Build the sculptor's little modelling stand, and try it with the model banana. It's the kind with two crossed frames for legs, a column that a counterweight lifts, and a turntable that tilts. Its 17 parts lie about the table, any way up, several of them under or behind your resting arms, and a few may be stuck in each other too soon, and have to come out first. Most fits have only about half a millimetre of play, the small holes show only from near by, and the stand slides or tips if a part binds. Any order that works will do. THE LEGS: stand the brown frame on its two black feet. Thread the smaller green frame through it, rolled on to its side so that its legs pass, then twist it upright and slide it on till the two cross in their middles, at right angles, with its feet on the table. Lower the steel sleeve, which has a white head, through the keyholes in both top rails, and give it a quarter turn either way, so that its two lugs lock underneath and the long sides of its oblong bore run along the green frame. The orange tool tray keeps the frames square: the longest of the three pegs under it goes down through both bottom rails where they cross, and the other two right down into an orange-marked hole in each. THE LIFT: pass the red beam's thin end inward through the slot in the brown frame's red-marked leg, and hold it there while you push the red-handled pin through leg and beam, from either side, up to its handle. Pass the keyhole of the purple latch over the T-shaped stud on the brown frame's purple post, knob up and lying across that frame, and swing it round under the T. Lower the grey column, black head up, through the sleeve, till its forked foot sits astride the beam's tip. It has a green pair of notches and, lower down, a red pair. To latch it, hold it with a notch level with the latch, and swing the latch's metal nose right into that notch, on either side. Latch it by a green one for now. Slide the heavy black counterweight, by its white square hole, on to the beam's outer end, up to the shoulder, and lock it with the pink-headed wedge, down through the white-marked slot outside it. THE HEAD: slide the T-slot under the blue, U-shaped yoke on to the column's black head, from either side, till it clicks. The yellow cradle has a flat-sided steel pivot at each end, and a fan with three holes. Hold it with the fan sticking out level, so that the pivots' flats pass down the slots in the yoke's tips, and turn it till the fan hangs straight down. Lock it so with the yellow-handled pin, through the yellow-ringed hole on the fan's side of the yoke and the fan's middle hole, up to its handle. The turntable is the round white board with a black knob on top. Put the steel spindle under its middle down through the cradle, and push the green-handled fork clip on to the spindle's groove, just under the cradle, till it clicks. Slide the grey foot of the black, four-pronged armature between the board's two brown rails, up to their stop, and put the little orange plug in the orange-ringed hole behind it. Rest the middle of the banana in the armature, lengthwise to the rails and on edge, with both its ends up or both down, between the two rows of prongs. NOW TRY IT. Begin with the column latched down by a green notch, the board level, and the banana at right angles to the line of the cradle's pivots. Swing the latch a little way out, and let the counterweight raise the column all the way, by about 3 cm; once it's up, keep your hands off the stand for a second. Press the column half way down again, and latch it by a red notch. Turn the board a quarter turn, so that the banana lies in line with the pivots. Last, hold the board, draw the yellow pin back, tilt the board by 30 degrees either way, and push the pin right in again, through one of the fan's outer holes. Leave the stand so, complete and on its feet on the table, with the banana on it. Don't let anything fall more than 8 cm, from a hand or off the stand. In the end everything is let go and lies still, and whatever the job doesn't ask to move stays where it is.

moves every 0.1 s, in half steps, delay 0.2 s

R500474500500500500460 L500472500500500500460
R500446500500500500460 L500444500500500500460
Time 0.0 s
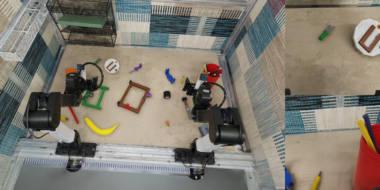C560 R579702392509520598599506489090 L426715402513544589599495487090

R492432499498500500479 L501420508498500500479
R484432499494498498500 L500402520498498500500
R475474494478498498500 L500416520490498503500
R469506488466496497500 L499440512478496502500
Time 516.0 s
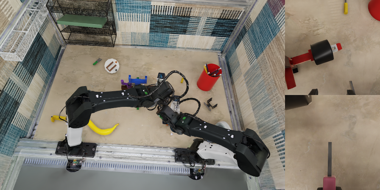C560 R544718347506576565599503487011 L532700363539573556591475468030

R517472487490494499490
R517472487490494499490
R517470485490494499490
R515470485490492499490
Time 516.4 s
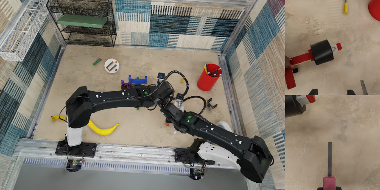C560 R548713346507577564599503486011 L532700363539573556591475468030

R517470483492492499490
R517470483492492501490
R517468481492492501490
R519468480490494501490
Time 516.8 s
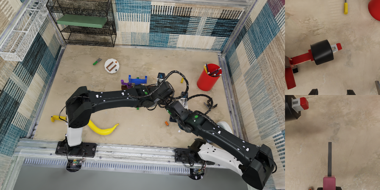C560 R552708345507577563599502486011 L532700363539573556591475468030

R519468480490492499490
R520468478490492499490
R532446469490490499490
R543424462490490501490
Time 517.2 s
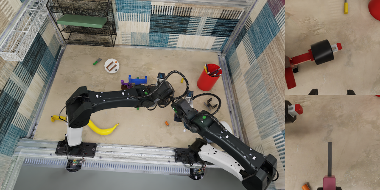C560 R556702343507577563599502486011 L532700363539573556591476468030

R544406472492488501490
R535406485490484499490
R514440519488478495490
R494472549488474495490
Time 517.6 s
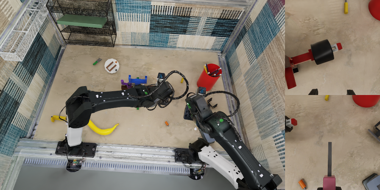C560 R565687341508576565598505483011 L532700363539573556591476468030

R479494568490472497490
R472492556496474502490
R469490559503482510490
R468494557503490516490
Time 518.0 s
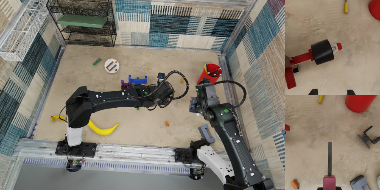C560 R569683346510581558599498485011 L532700363539573556591476468030

R472498554501496516490
R468498547496504522490
R465496539492512527490
R468492529496512524490
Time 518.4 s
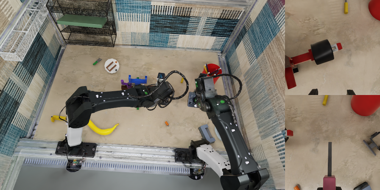C560 R567685352507583556599500487011 L532700363539573556591476468030

R470490522494514525490
R471496516492514525490
R471500516488516525490
R471504514486516527490
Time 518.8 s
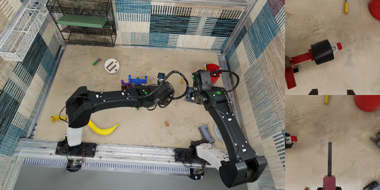C560 R565685357505586551598507479011 L532700363539573556591476468030

R471504512484516527490
R471502512486514525490
R477500508490510521490
R482498503493506517490
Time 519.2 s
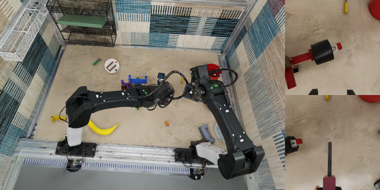C560 R563686359502589545594513470011 L532700363539573556591476468030

R486498501497502512490
R486496501497500510490
R486496503499498508490
R486496503499498508490
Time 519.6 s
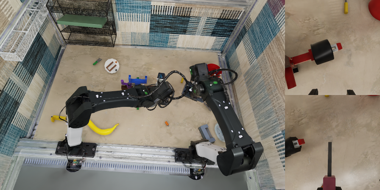C560 R562686359501590543592516465011 L532700363539573556591476468030

R488498503498498506490
R492500503
R494500500
hold
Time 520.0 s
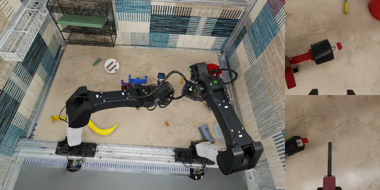C560 R561686360498591542592518465011 L532700363539573556591476468030

hold
R496502504494506506490
R491506509489512511490
R487508511485516515490
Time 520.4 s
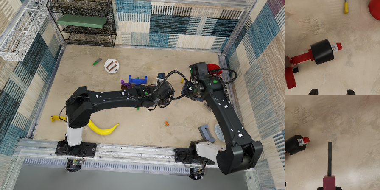C560 R560686360497591542592519465011 L532700363539573556591476468030

R487510509483520517490
R487510507483522517490
R485510507481522520490
R483512507480524522490
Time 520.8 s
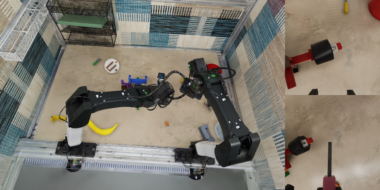C560 R558687362493593536587523457011 L532700363539573556591476468030

R483514507478528524490
R481514508478528524490
R481512508476528524490
R481512508476528524490
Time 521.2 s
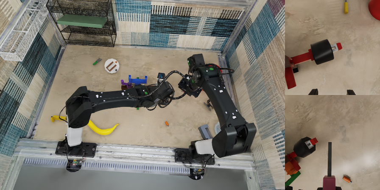C560 R556688365488595528579527444011 L532700363539573556591476468030

R480512506476526522490
R480512504478526522490
R480512504478526522490
R480510504478526522490
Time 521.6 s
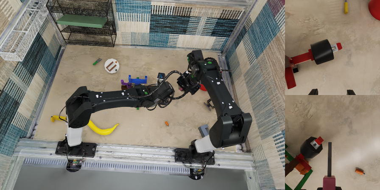C560 R553690368480596520567528431011 L532700363539573556591476468030

R480510504476524522490
R480512504476524522490
R480512504476526524490
R478512504474526524490
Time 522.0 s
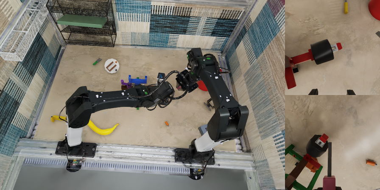C560 R550691370472595514555528421011 L532700363539573556591476468030

R476510506474526524490
R475512508472528526490
R474512506470530528490
R474512506470530528490
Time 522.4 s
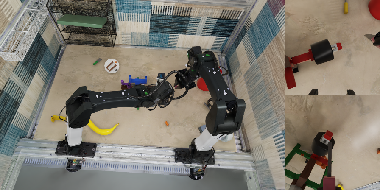C560 R548693373463593509541525412011 L532700363539573556591476468030

R474510506472528526490
R476508506476524524490
R478506506478522522490
R482506505480520520490
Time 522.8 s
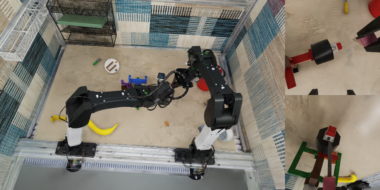C560 R545695375453588504525517405011 L532700363539573556591476468030

R482506505481518518490
R484506505483518517490
R484506505483516517490
R486506505483516517490
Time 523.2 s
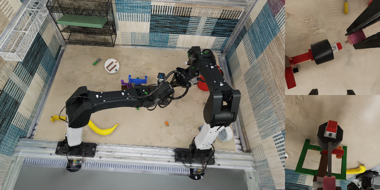C560 R543696377446584502514511402011 L532700363539573556591476468030

R486508503483516515490
R484508503483516515490
R484508503483514517490
R488510501485510513490
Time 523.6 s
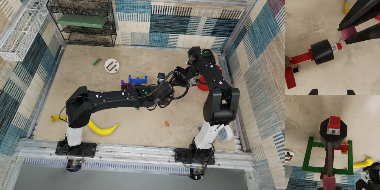C560 R541696379441581502506507400011 L532700363539573556591476468030

R494512496489506509490
R496508494491504507490
R495506492492502505490
R497508490492502505490
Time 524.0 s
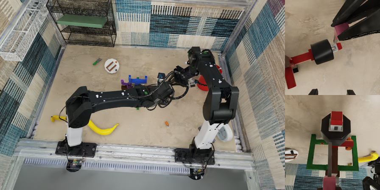C560 R540697380437578502500503400011 L532700363539573556591476468030

R497508490492500503490
R497508490494500502490
R499510490494500502490
R499508490
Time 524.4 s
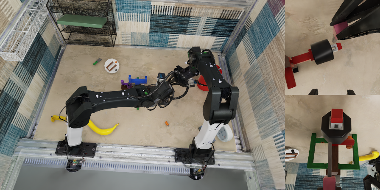C560 R540696380436577502500503400011 L532700363539573556591476468030

R500504494
hold
hold
R502508498
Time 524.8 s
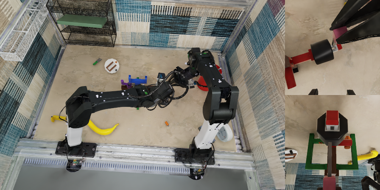C560 R539697379436576501500501400011 L532700363539573556591476468030

R502514496
R502516498
R502516502
R503514508
R503516508
R503510508
